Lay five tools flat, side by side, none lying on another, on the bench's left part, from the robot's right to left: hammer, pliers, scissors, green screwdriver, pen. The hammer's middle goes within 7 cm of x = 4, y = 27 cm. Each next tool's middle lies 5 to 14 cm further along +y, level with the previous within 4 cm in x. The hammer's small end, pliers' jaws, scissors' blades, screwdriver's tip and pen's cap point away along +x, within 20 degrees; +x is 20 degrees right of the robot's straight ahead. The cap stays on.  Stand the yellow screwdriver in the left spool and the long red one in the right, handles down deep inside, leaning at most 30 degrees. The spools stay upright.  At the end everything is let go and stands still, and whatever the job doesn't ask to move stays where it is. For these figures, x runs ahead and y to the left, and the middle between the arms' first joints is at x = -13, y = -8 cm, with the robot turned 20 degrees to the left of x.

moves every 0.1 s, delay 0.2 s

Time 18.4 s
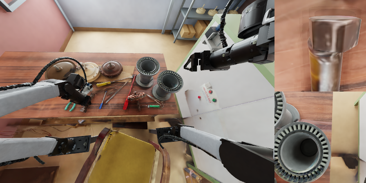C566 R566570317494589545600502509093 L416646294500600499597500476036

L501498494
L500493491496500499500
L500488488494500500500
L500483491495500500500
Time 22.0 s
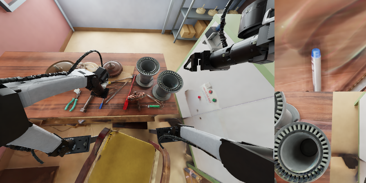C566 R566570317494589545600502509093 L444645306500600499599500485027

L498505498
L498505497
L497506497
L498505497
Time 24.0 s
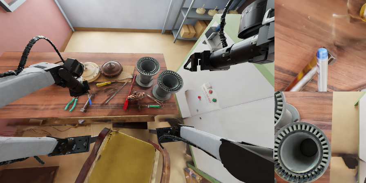C566 R566570317494589545600502509093 L418629305500600506585497553008

L419495492503432502493
L420494491502432502493
L421496491500432501493
L422496492499432499493
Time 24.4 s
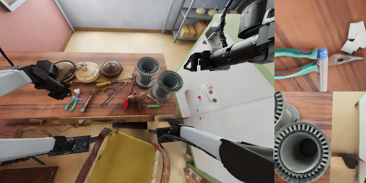C566 R566570317494589545600502509093 L390631301495600503528498596008

L423496490498432498493
L424497489498432497493
L426498490499432496493
L427504496501436495493
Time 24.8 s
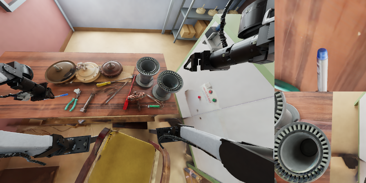C566 R566570317494589545600502509093 L363632299495600498458500591008

L428509502503441495493
L441519509505457498493
L454528513505472500493
L480525507502487499493
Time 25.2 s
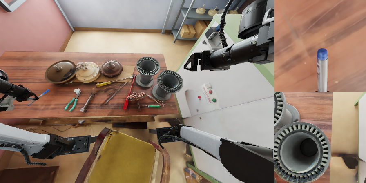C566 R566570317494589545600502509093 L336637298499600498412500547008

L493518504500495499493
L499505503
L500498502
L501498501
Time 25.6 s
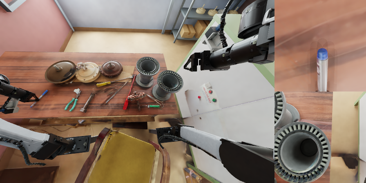C566 R566570317494589545600502509093 L329646299501600499405501533008

L502498500
L502498500
L502498500
L502498500
L502498500
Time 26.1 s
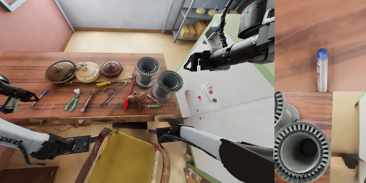C566 R566570317494589545600502509093 L329646299500600500405500532008

L502498500
L502498500
L501498501
L500498501
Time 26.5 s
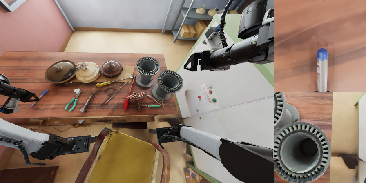C566 R566570317494589545600502509093 L329646299501600499405501532008

L499498501
hold
hold
hold
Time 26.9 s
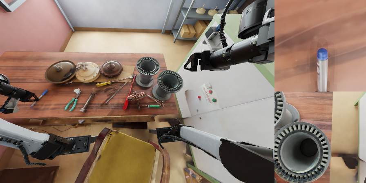C566 R566570317494589545600502509093 L329646299501600499405501532008

hold
L500500500501500500515
L500500500501500500515
L500500501501500500512
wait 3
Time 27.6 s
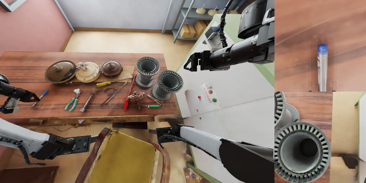C566 R566570317494589545600502509093 L329646299501600499405501532021

L502494498499501499500
L504489497
L505480497498507500500
L505471499497512502500
L518464506496533507500
L531460513494552512500
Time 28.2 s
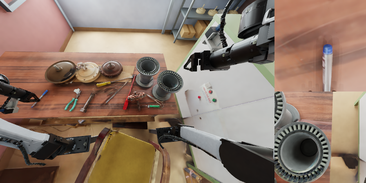C566 R566570317494589545600502509093 L330645298503600498406504533021

L553462518492565513500
L565469518490570512500
L568477518490569513500
L566480518491568515500
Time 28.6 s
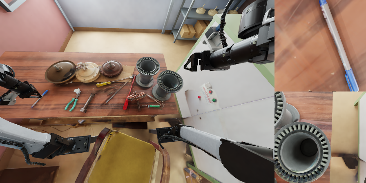C566 R566570317494589545600502509093 L343635304493600495431499573021

L566480520494568516500
L566478523496568517500
L567479525498569515500
L568481526499570514500
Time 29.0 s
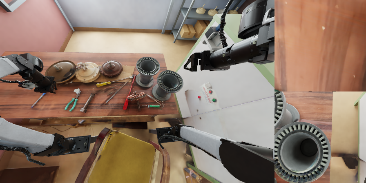C566 R566570317494589545600502509093 L370630310481598497497503600021

L570484526500570512500
L571485526500571511500
L573487526499571510500
L573488526499572510500
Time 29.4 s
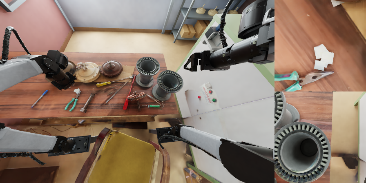C566 R566570317494589545600502509093 L396626317476596511564507577021

L574488528497572510500
L576489532496572509500
L578495534495572510500
L578501529493573512500
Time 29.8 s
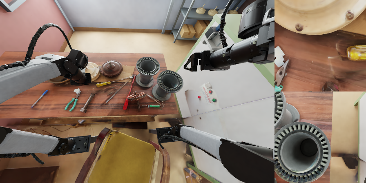C566 R566570317494589545600502509093 L421623324482596523598515514021

L577505528494574511500
L578506529495575510500
L571511526494572506500
L566516523493569504500
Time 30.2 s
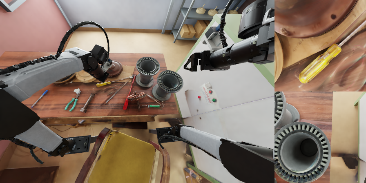C566 R566570317494589545600502509093 L447624334492596526581521446021

L547515521495547501500
L531513521498526499500
L515507512499512499500
L509501507500506499500
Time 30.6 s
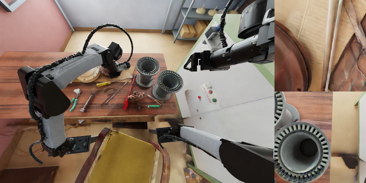C566 R566570317494589545600502509093 L465628344504597522538519409021

L505500503500504499500
L504501503501503499500
L505502503501503499500
L505502503
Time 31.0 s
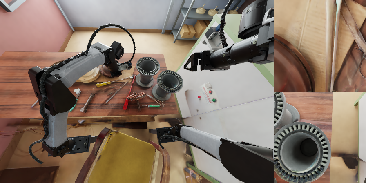C566 R566570317494589545600502509093 L467629345505598521532519407021

L504502503
L504502503
L504501503
L503500503
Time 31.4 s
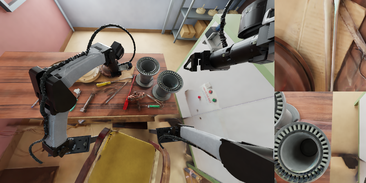C566 R566570317494589545600502509093 L468629345506598521531518407021

L502500502
hold
hold
hold
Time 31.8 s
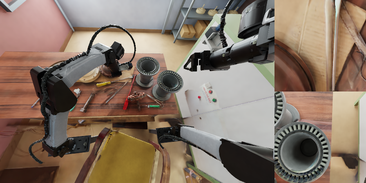C566 R566570317494589545600502509093 L468629346506597521530519407021

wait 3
L508504503502500496500
L517510506504501492500
L523520504505502490500
L524528500504502490500
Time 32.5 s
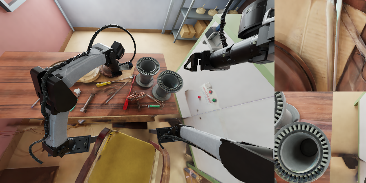C566 R566570317494589545600502509093 L470630347508597523530520407021

L518526500503501493500
L513520503503500495500
L506516504501499498500
L500521499
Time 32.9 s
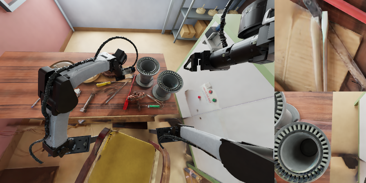C566 R566570317494589545600502509093 L475639346515596524528519406021

L497520496497498501500
L496514495497498501500
L497508497
L497506497
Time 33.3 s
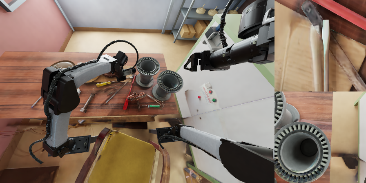C566 R566570317494589545600502509093 L477642347516595525528520406021

L497505497
L497506497
L497506497
L498505497
L498504498
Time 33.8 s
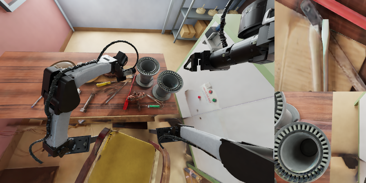C566 R566570317494589545600502509093 L476643347516596525528520406021

L499502499
hold
hold
hold
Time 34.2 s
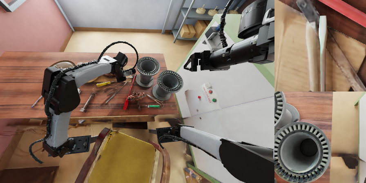C566 R566570317494589545600502509093 L476644346515596524529519406021

L499500500500500500478
L499500500500500500478
L498495499500501499493
L497490498
L494484497502502496500
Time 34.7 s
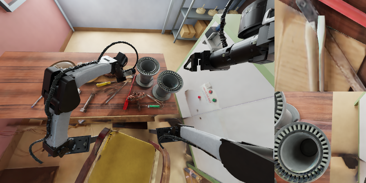C566 R566570317494589545600502509093 L476644346515596524529519406005

L492479496503502494500
L488467494504501490496
L485455496505498486496
L488430497508494479496
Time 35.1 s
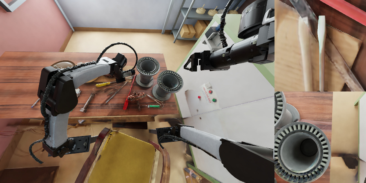C566 R566570317494589545600502509093 L475644344517596523529518406005

L495407500511490474496
L508386506515490469496
L518376510518492467496
L525379511519495466496
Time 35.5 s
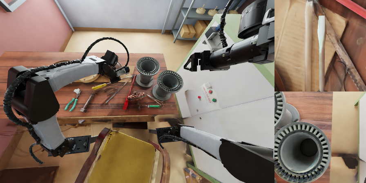C566 R566570317494589545600502509093 L470632340531592525538513408005

L526384510519497467496
L528384512520497467496
L529376514522497466496
L532366514525497465496
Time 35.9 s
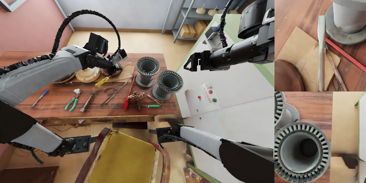C566 R566570317494589545600502509093 L477605342553575539548512413005

L532359511527496464496
L533357507527495464496
L533357502527494464496
L532356500527492463496
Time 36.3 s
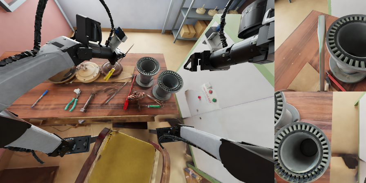C566 R566570317494589545600502509093 L485581348568552552556509418005

L528358500527489463496
L531368500527487463496
L534383502526486463496
L540417504522487466496
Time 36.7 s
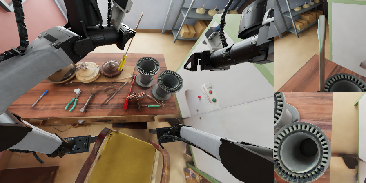C566 R566570317494589545600502509093 L499550349576520562563506422005

L542443505519487469496
L535468503513491479496
L526479499509496487496
L505469496509497490496
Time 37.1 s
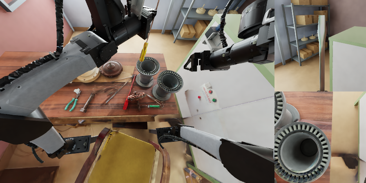C566 R566570317494589545600502509093 L518538350573493568569501427005

L492453494510497489496
L484444495511496488496
L485445494511496488496
L485448494511496489496
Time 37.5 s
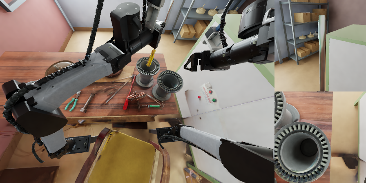C566 R566570317494589545600502509093 L527545350573494568568500427005

L486450494510497490496
L487454494509497491496
L489463494508498493496
L491476495505499496496
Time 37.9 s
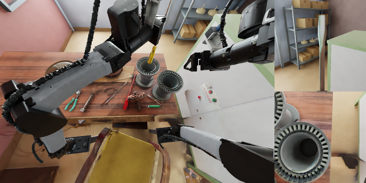C566 R566570317494589545600502509093 L525539350571488569570499428005

L494487496
L495491496
L497494497
L498498499
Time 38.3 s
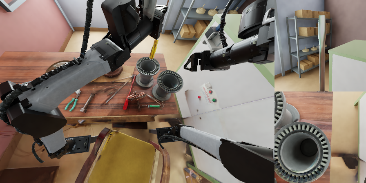C566 R566570317494589545600502509093 L524532349569481569571499429005

L500503501
L501506502
L501506502
L501506502
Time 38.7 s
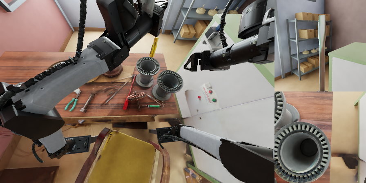C566 R566570317494589545600502509093 L523530348569479569571500429005

L501506502
L501506502
L501506502
L501506502
L501506502
L501505502
L501505501
L502504501
L502503501
L501503501
L501503500
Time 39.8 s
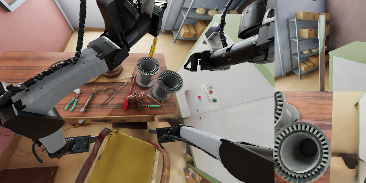C566 R566570317494589545600502509093 L523530349569480569571500429005

L501502500
L501502500
hold
hold
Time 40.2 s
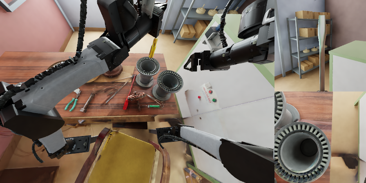C566 R566570317494589545600502509093 L523531349569481570571500429005

L501506500502500498496
L501511500503500497496
L502527501502500497496
L501533500503500497496
L502539501502500498496
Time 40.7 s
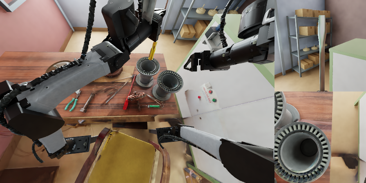C566 R566570317494589545600502509093 L524537350569483570571500429005

L502540501501500499496
L504540503500500500496
L507548506498500502496
L510558509496500503496
